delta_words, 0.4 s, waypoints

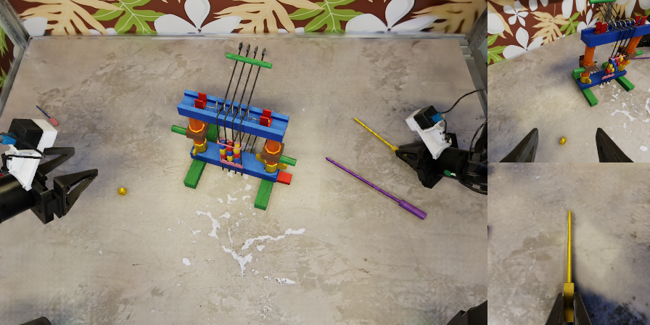R 326 704 402, -53 62 58, 75 2 66, 9. L -266 534 286, 60 42 68, 75 -1 -66, 57. Camera 720, -1 88 48, 100 1 0

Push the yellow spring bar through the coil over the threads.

R left 95 up 145 near 29 tipaway 7 ccw 21 tipright 4 close 9 L right 0 open 1
